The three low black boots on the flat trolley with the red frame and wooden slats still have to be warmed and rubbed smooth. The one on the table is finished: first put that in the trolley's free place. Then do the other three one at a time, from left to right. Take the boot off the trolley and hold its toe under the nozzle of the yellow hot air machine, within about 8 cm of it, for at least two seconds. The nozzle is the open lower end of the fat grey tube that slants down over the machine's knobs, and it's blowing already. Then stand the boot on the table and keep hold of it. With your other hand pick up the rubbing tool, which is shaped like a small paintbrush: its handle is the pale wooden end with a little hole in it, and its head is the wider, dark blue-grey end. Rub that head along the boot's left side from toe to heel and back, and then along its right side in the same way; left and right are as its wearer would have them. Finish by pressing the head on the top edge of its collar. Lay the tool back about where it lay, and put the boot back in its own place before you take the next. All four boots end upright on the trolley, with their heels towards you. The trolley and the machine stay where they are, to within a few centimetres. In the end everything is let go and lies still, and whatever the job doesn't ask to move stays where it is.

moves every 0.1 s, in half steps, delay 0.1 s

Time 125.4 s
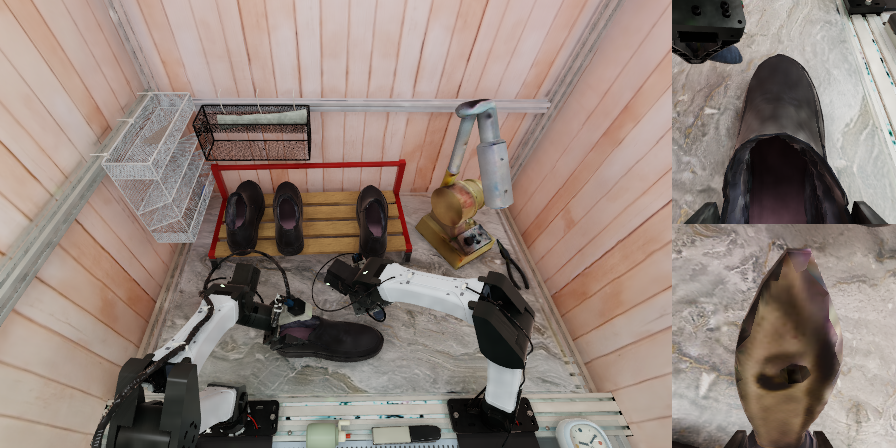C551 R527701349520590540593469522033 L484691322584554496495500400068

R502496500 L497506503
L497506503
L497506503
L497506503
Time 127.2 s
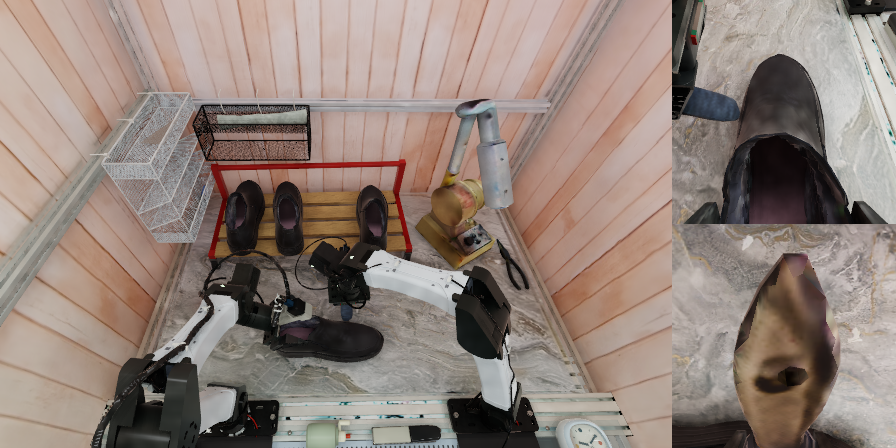C551 R506700348494598521600504507033 L484691322584554496495500400068

R376514460446518555490 L497506503
R374512459446516555490 L497506505
R374514459444516554490 L497506505
R374516457442514554490 L497506505
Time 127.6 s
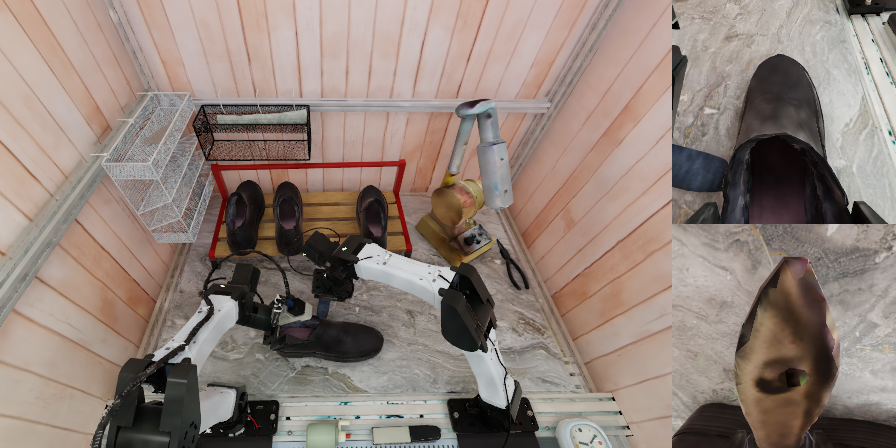C551 R491700349474596508596527494033 L484691322584554496495500400068

R375518454440512551490 L497506505
R378520450439508549490 L497506505
R387518446442506544490 L499506506
R400518447447504539490 L499506506
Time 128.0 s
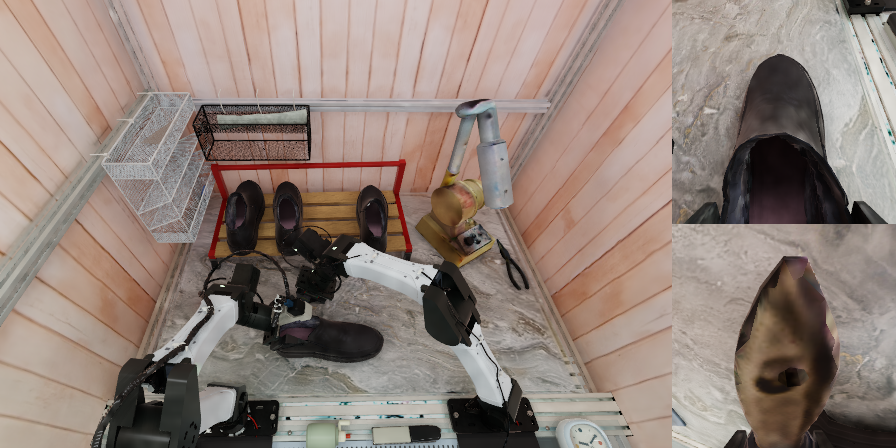C551 R476703348455589495588543479033 L484691322584554496495500400068

R442518451460500521490 L499506506
R481518458471496508490 L499506506
R517512465485492494490 L499506506
R542512469492490484490 L499506506
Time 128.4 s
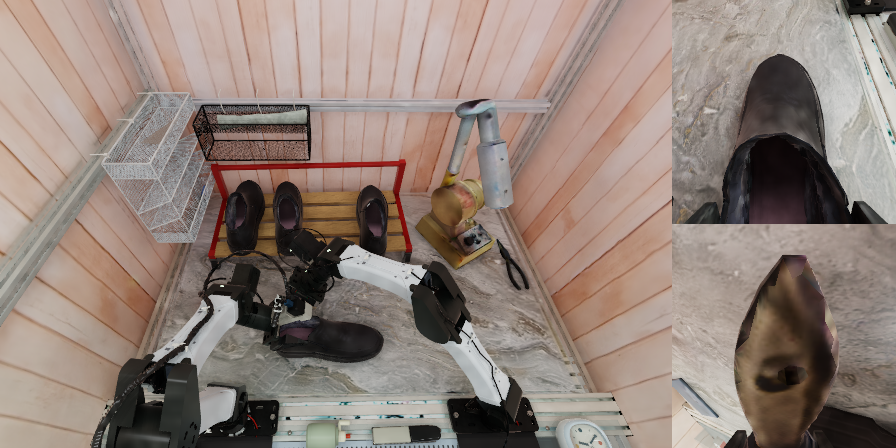C551 R470705347448585489583547470033 L484691322584554496495500400068

R569512471500484475490 L499506506
R591508473508480467490 L499506506
R608498470513476462490 L499506506
R615490466516474459490 L499506506
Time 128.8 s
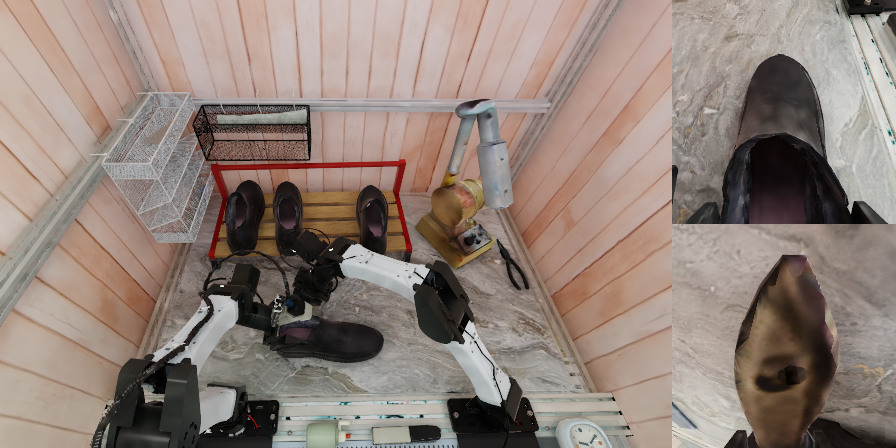C551 R477706349456590494588541476033 L484691322584554496495500400068

R589492464508476467490 L499506506
R589492462506476466490 L499506506
R596496461507476463490 L497506505
R584500460504478468490 L497506505
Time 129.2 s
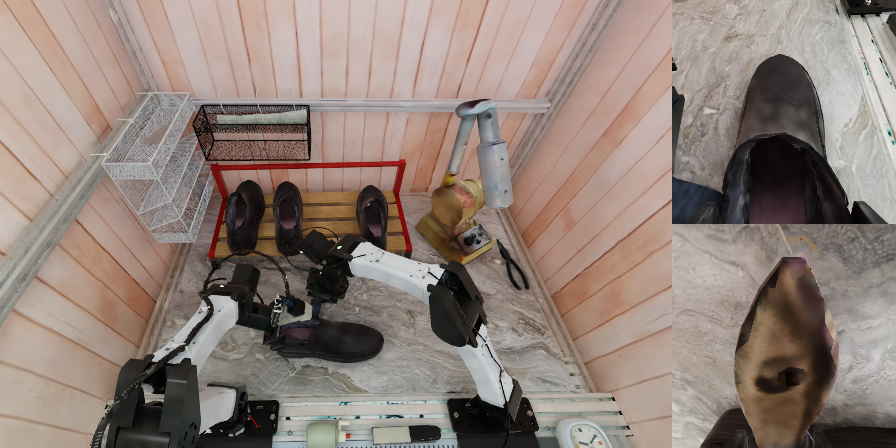C551 R489704349471596502595529487033 L484691322584554496495500400068

R590498458505476464490 L497506505
R596500459507474461490 L497506505
R604502459511472455490 L496506507
R610504461512470451490 L496506507
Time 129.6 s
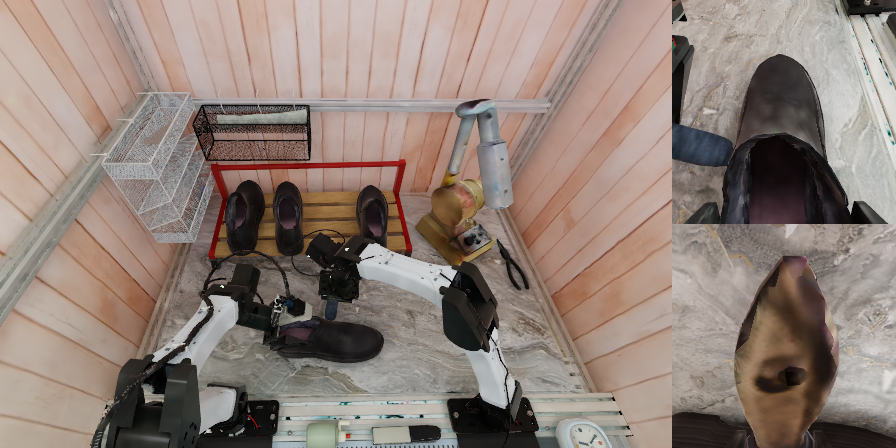C551 R500702349485598511599515496033 L484691322584554496495500400068

R607506458512468449490 L496506507
R603510457513468448490 L496506507
R595512455512470449490 L496506507
R589512454512470451490 L496506507
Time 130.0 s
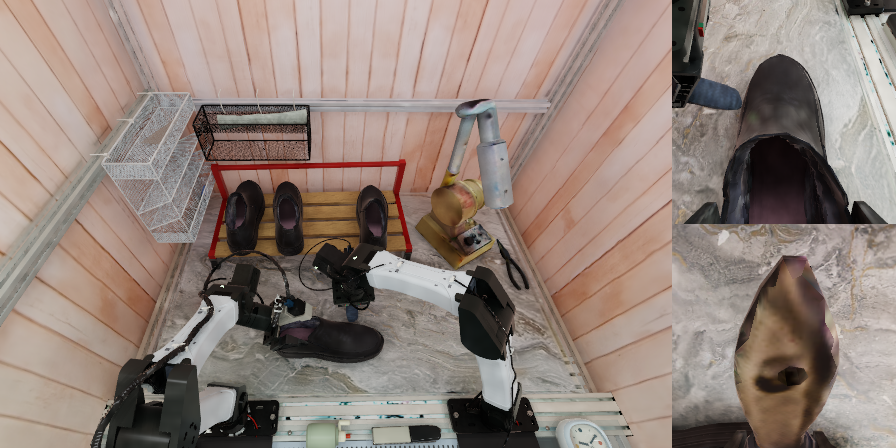C551 R512700347503597525599495509033 L484691322584554496496500400068

R577516453508474459490 L496506507
R567516452506478465490 L496506507
R547514468504486474490 L496506507
R531512481502490482490 L496506507
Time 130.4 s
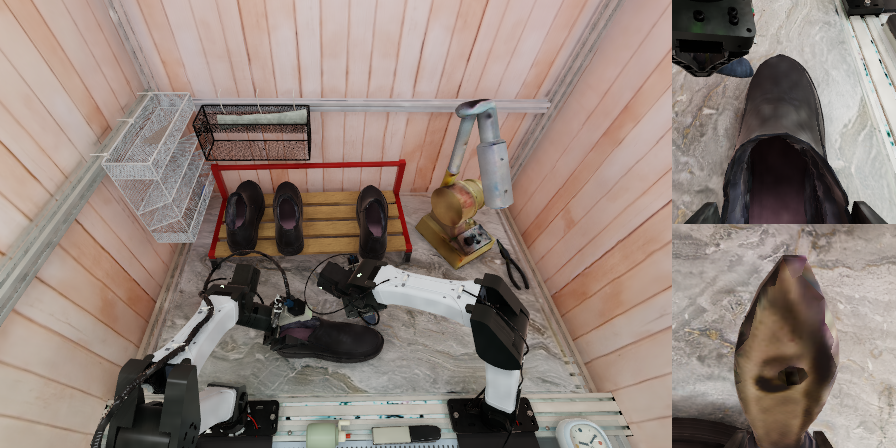C551 R522700344516592536595476518033 L484691322584554496496500400068

R519506498502494490490 L496506507
R515500508503496495490 L496506507
R511496515505498497490 L496506507
R510494517505498497490 L496506507
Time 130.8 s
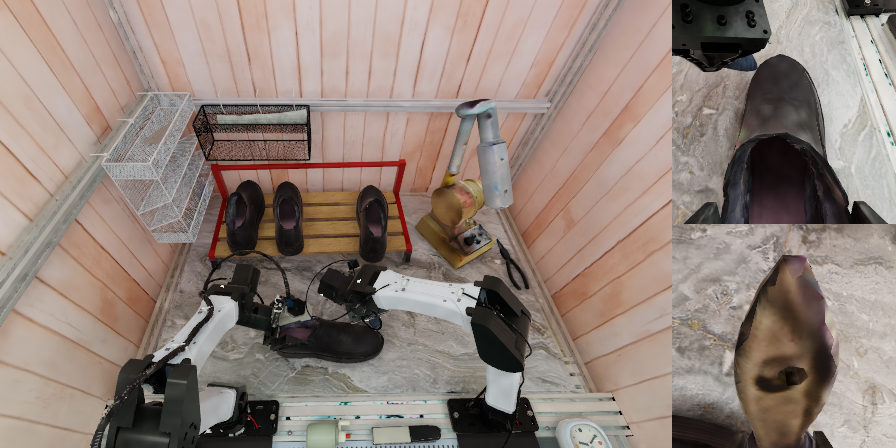C551 R524701343520590539593470522033 L484691322584554496496500400068

R508494516506500499490 L496506507
R512494519 L496506507
R516496518502502500490 L496506507
R517496516 L496506507
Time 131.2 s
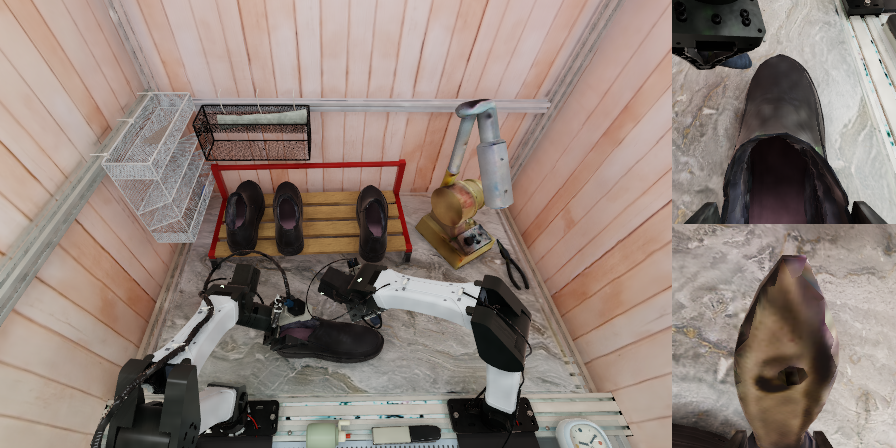C551 R524700345520589541592469522033 L484691322584554496496500400068

R514496510 L496506507
R509496504 L496506507
R508496502 L496506507
R506496501 L496506507
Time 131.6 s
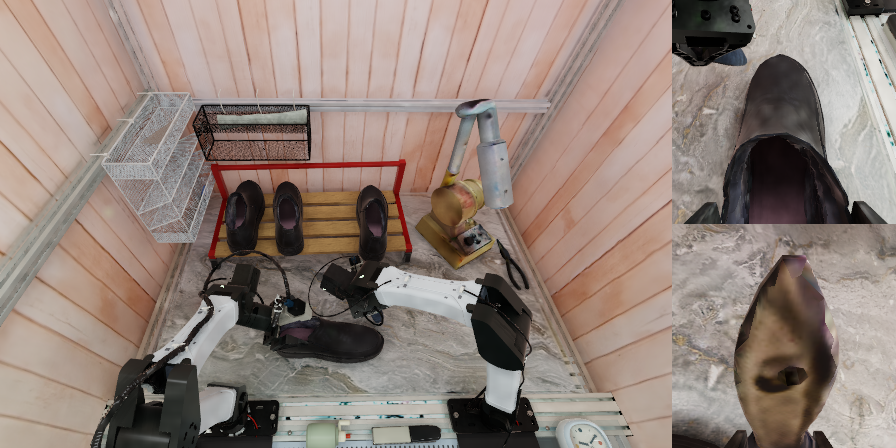C551 R525700346521589540592468522033 L484691322584554496496500400068

R506496501 L496506507
R506498501 L496506507
R506502501 L496506507
R504504501 L496506507
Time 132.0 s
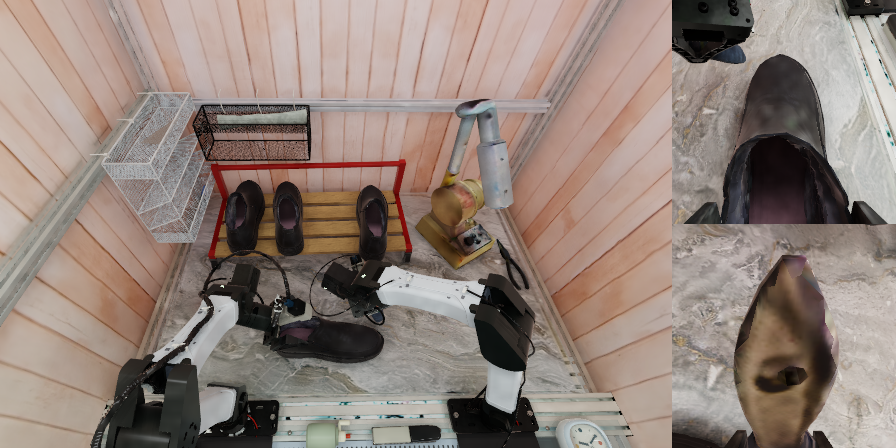C551 R526700347520589541593469521033 L484691322584554496496500400068

L496506507
L496506507
L496506507
R498498493493484496490 L496506507
R497494489487466493490 L496506507
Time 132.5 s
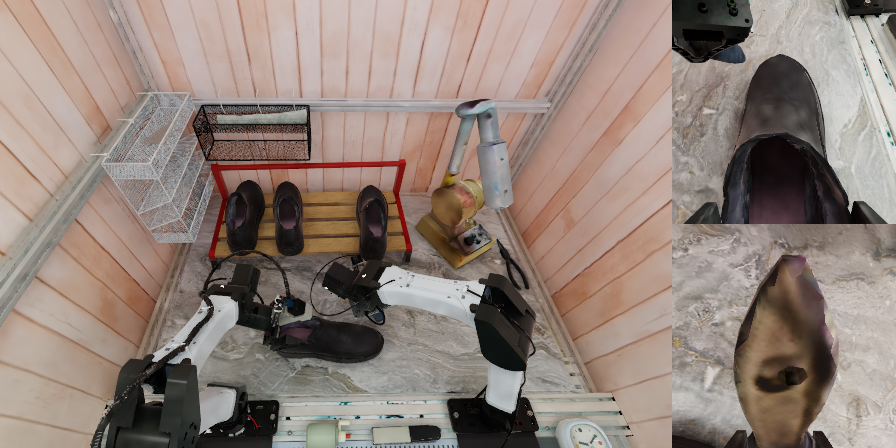C551 R526700347521589541592469522033 L484691322584554496496500400068

R495488476480444489490 L496506507
R494484464474430490490 L496506507
R489484450471420491490 L496506507
R486488439469414491490 L496506507
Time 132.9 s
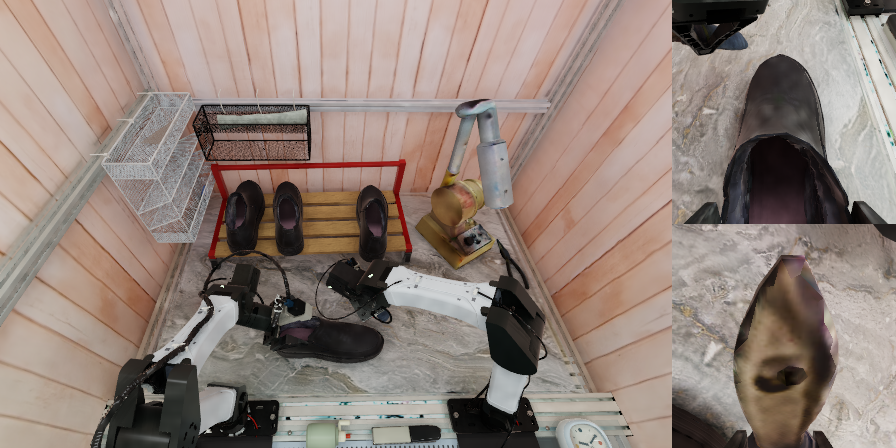C551 R527697344516591539582466545033 L484691322584554496496500400068

R482494430469412493490 L496506507
R478498421469410493490 L496506507
R477502414469408493490 L496506507
R478506412469408493490 L496506507
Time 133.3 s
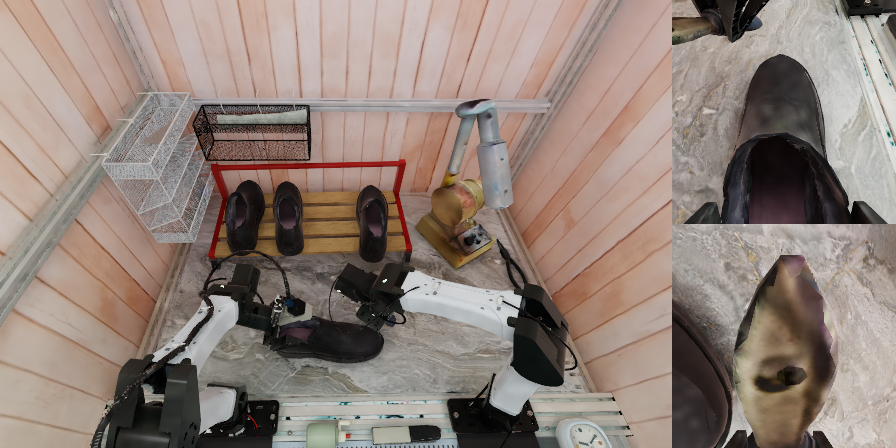C551 R526695336506594532556470577033 L484691322584554496496500400068

R480508411469408493490 L496506507
R485512410467408490490 L496506507
R487514408467408490490 L496506507
R489516407469408491490 L496506507
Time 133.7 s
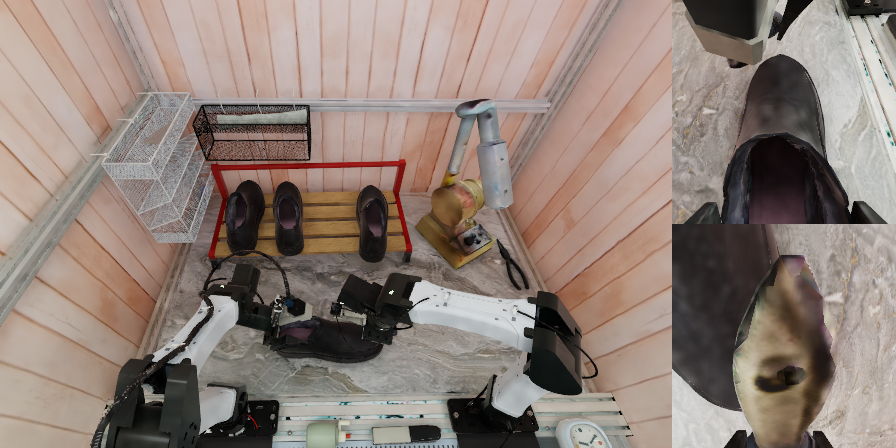C551 R524695325499597522516478596033 L484691322584554496496500400068

R494518406469408491490 L496506507
R494516406469408491490 L496506507
R497516409469408491490 L496506507
R499516409469408491490 L496506507
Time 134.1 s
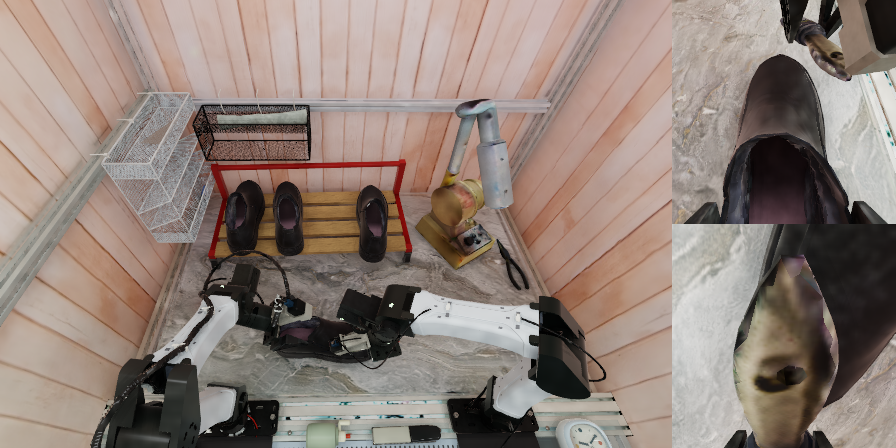C551 R523697314497599511473488595033 L484691322584554496496500400068

R503520412471408491490 L496506507
R504522415472408489490 L496506507
R506526425474412490490 L496506507
R505528435474416490490 L496506507
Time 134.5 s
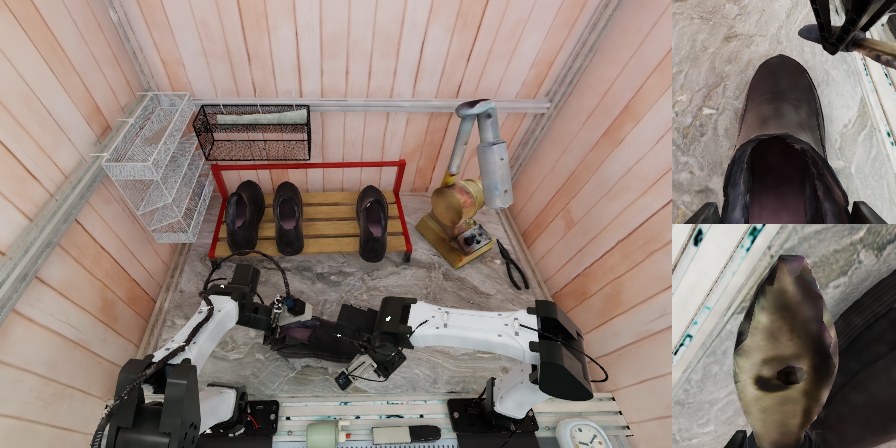C551 R522698305498600502434497575033 L484691322584554496496500400068

R508534449476430488490 L496506507
R509538455477440486490 L496506507
R511534464479456487490 L496506507
R510530467480470487490 L496506507
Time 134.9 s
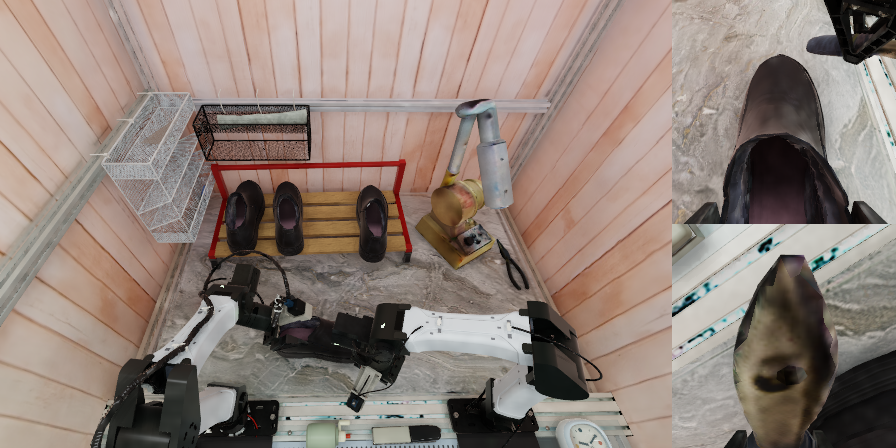C551 R522701300501600497413502550033 L484691322584554496496500400068

R509522469484482490490 L496506507
R509520471484488490490 L496506507
R509518471486492490490 L496506507
R509516473486494490490 L496506507
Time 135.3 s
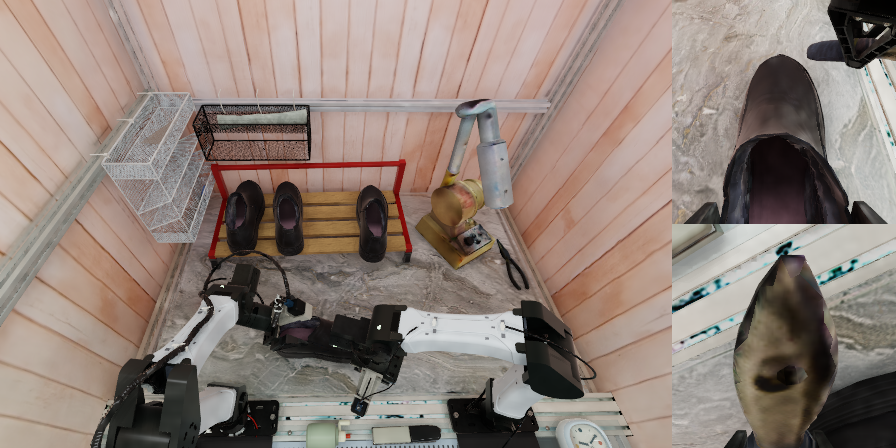C551 R522702300502600496409503542033 L484691322584554496496500400068

R509516473486496490490 L496506507
R509518473486496490490 L496506507
R510514478488498491490 L496506507
R508508483491498494490 L496506507
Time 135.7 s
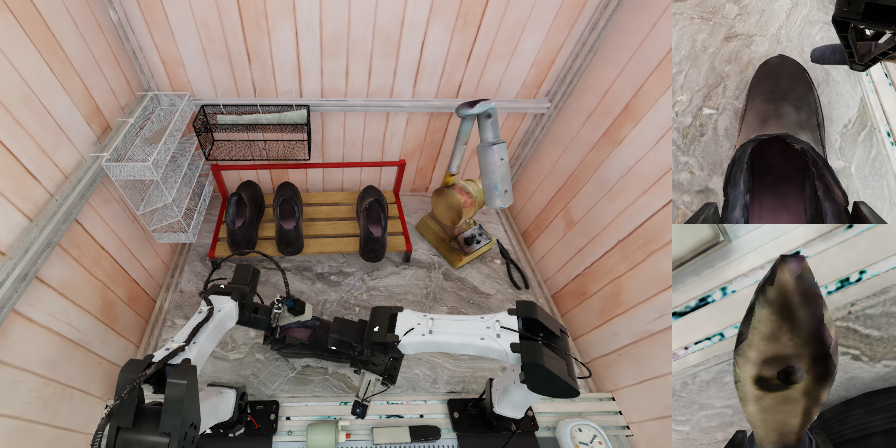C551 R522704298504600493409507541033 L484691322584554496496500400068

R506502491495500497490 L496506507
R505500495 L496506507
L496506507
L496506507
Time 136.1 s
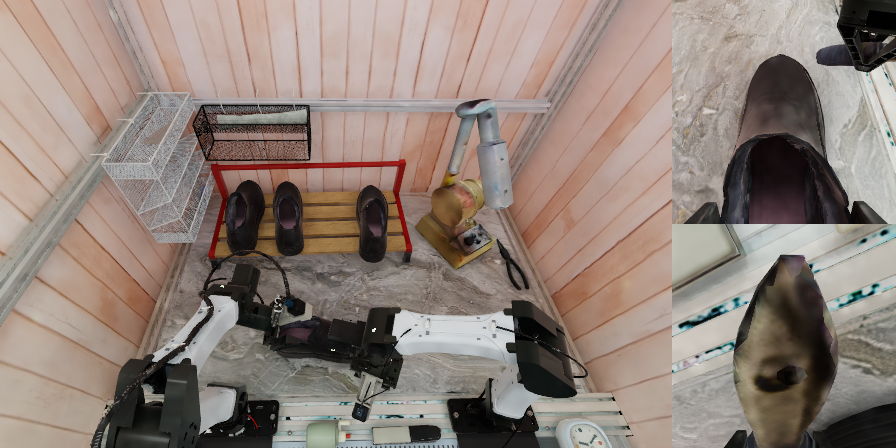C551 R523704297506599490409509540033 L484691322584554496496500400068

L496506507
L496506507
L496506507
R480502524507500506490 L496506507
R460504548512500511490 L496506507
R455502551514502512490 L496506507
R446498553517500516490 L496506507
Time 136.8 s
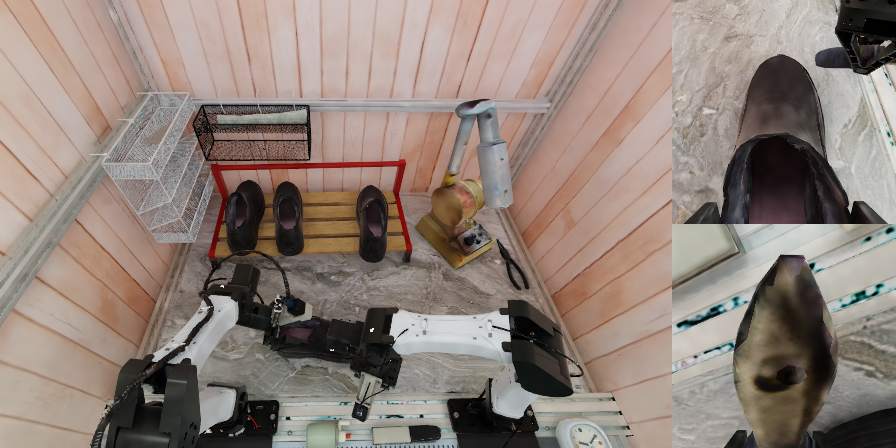C551 R523706298507599490409510539033 L484691322584554496496500400068

R443494550518500519490 L496506507
R433490537517498525490 L496506507
R417488529518496529490 L496506507
R397486525523494534490 L496506507
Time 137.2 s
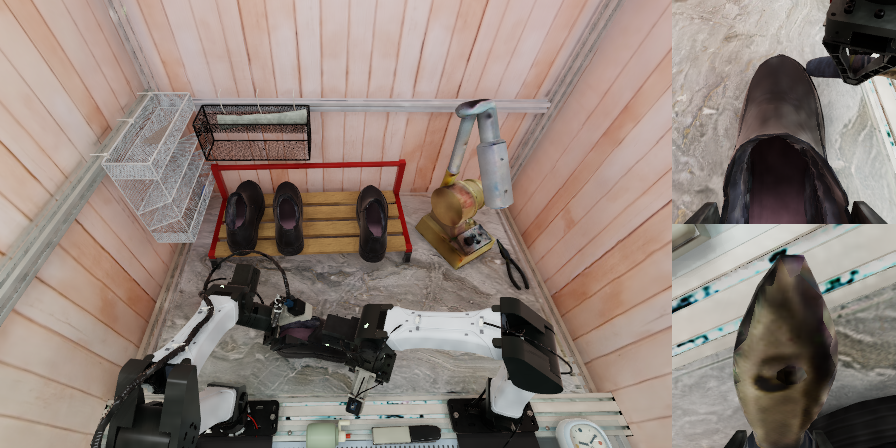C551 R520706300505600492409508540033 L484691322584554496496500400068

R378484526526490537490 L496506507
R362480526531486542490 L496506507
R357476531535484543490 L497506505
R357472538537482542490 L497506503
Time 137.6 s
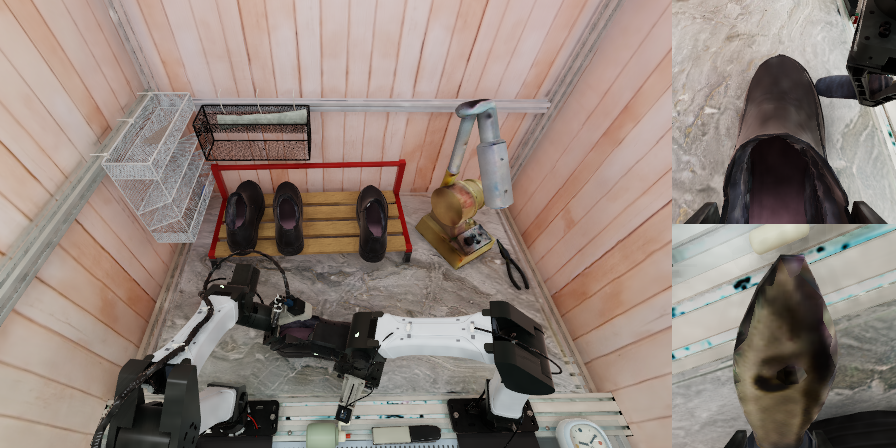C551 R511706298500600497406501534033 L484691322584554497496500400068

R360470542540484538490 L497506503
R363466547541484537490 L498506501
R367464548539486534490 L498506501
R369464549539486534490 L498506500
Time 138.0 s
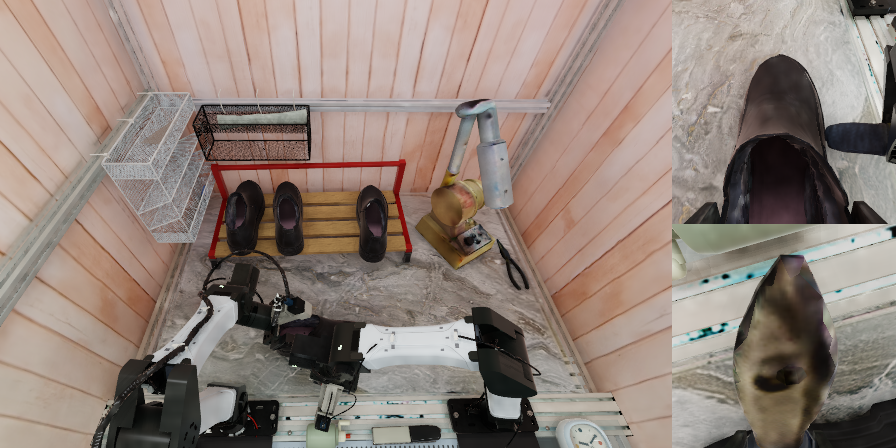C551 R495706298488599507404487523033 L484691323584554498497500400068

R369464547542488533490 L498506500
R395466545536492529490 L498506500
R392466546538494530490 L499506498
R388466545541494528490 L499506498
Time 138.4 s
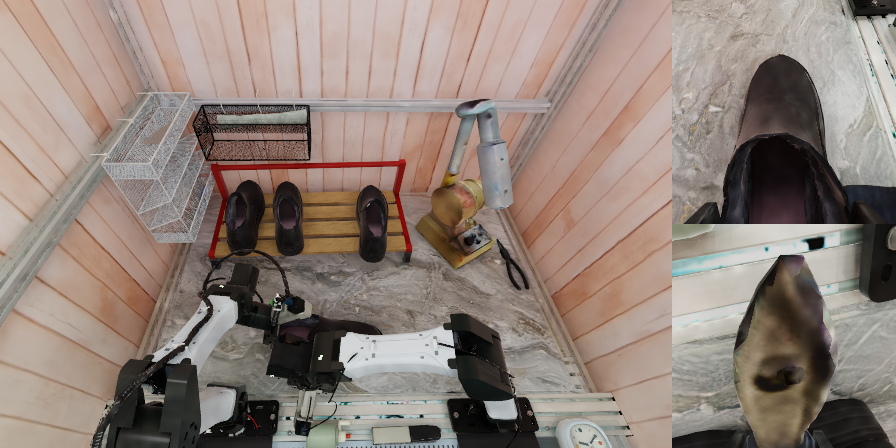C551 R482705299480597516403478512033 L484691323584554498498500400068

R376468552545492525490 L499506498
R377472559548494524490 L499506498
R394474565547496519490 L499506498
R409476571543498517490 L499506496
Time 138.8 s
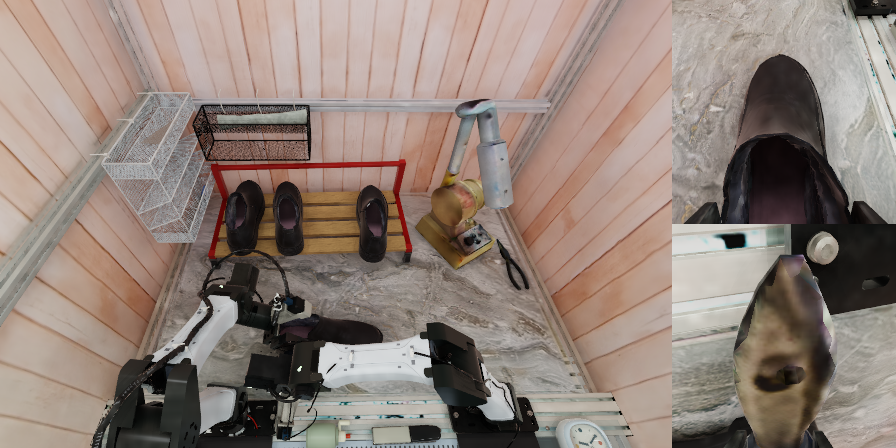C551 R469707300475593526404474501033 L484691323584554498498500400068

R440468562530502513490 L499506496
R467460550518506512490 L499506496
R509462533504514507490 L499506496
R536468521495518503490 L499506496
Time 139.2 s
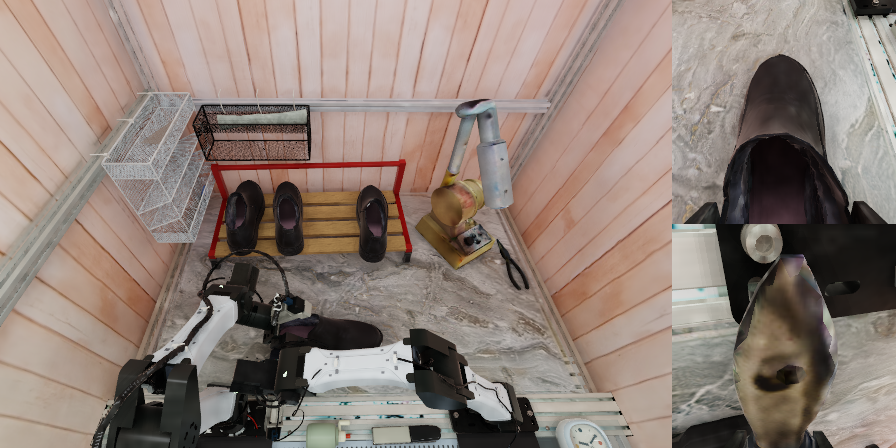C551 R462708301473591531404473495033 L484691323584554498498500400068

R556466516489522502490 L499506496
R567458514485526504490 L499506496
R569448514482526508490 L499506496
R567444512479526509490 L499506496
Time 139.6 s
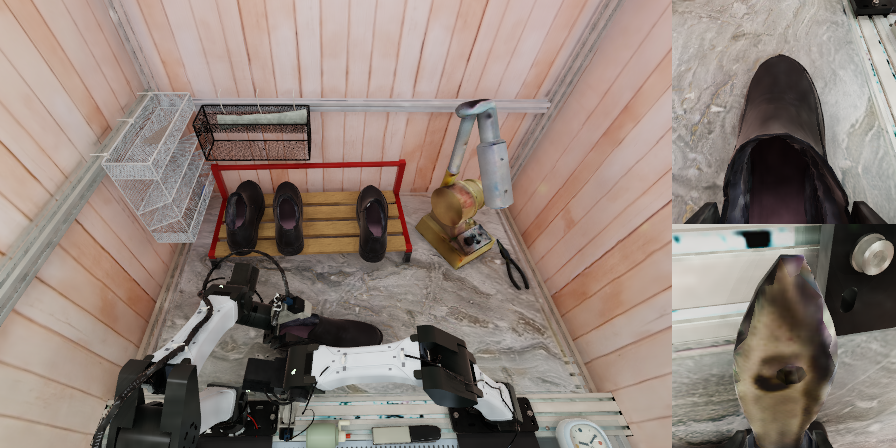C551 R473710300482595526402481502033 L484691323584554499498501400068

R542448514485522511490 L499506496
R544456515486522507490 L499506496
R556466516487522503490 L499506496
R554470515489520502490 L499506496
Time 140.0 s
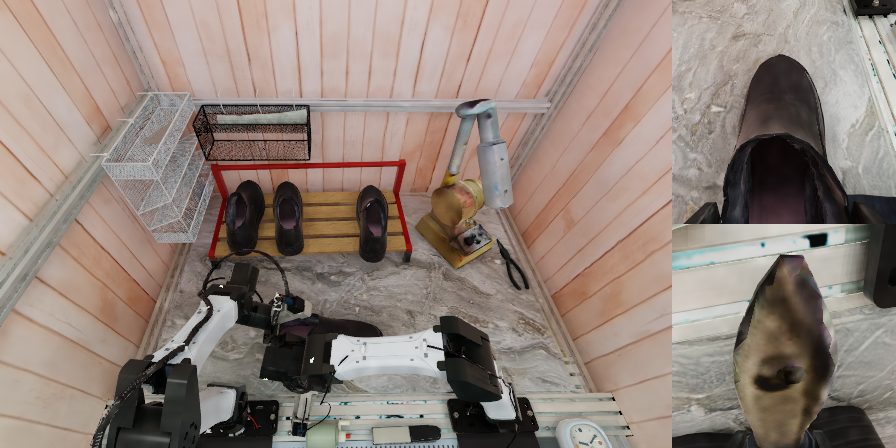C551 R483707299485597517402483512033 L484691323584554499498501400068

R559468512487522501490 L499506494
R561470511488524499490 L499506494
R551472512492522500490 L499506494
R555476511492522498490 L499506494
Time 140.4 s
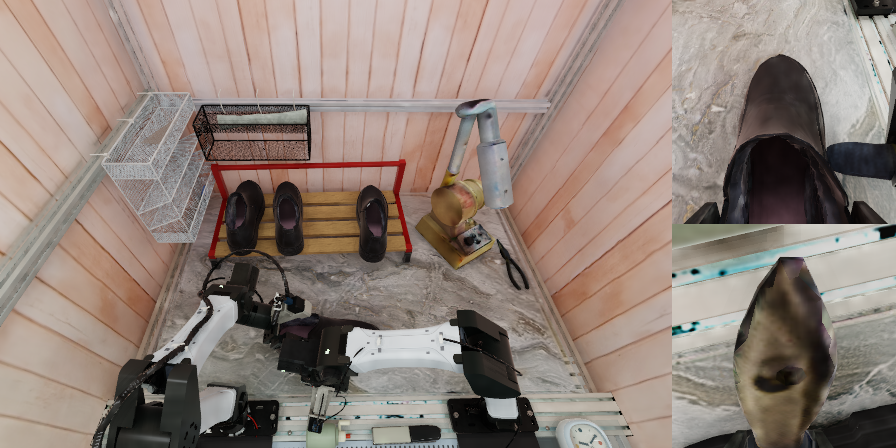C551 R494707299492599509403490520033 L484691323584554499498501400068

R560480508492524498490 L499506494
R576482510491524496490 L499506494
R579480515491524494490 L499506494
R571478521491522496490 L499506496
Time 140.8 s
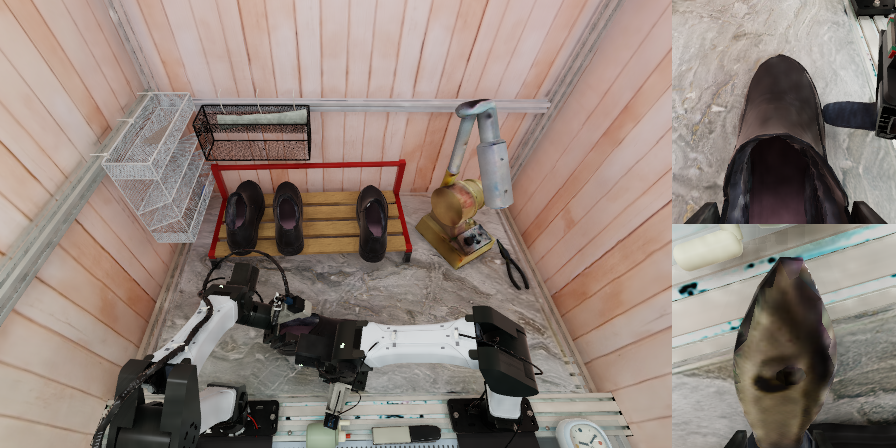C551 R506707299499600504404498529033 L484691323584554499498500400068

R567480522491518496490 L499506496
R560484525493518496490 L499506496
R554486525495516497490 L499506494
R531486518496510499490 L499506494
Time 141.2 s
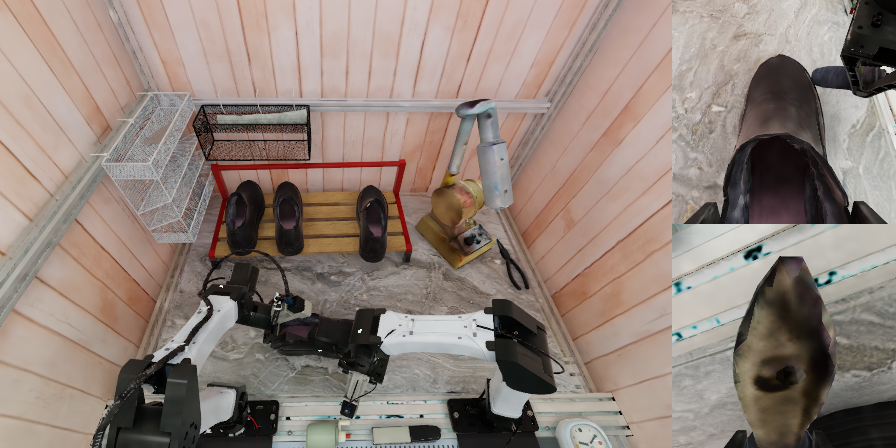C551 R517707302505600498407506537033 L484691323584554499498500400068

R516486504495506503490 L499506494
R506488491493504504490 L499506494
R507486481491504504490 L499506494
R505484479491504504490 L499506496
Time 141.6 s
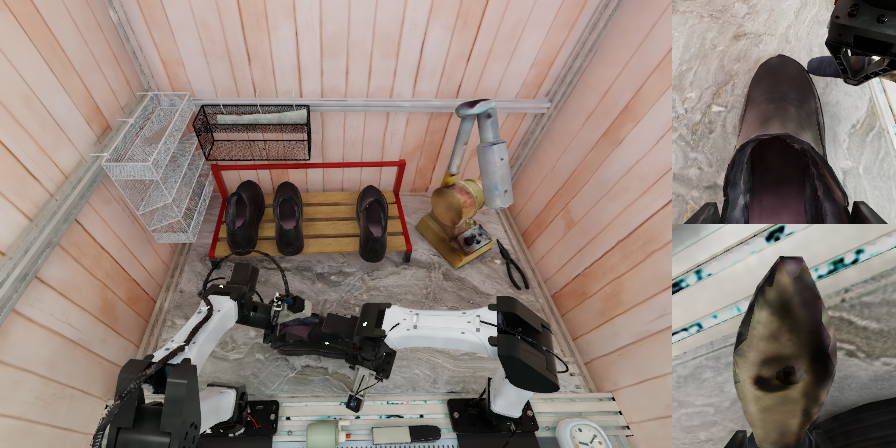C551 R521707302508600494409509540033 L484691323584554499498500400068

R501482478493504504490 L497506495
R501482478494502507490 L499506496
R500482482495504505490 L499506494
R504482484499502506490 L499506494503504505490
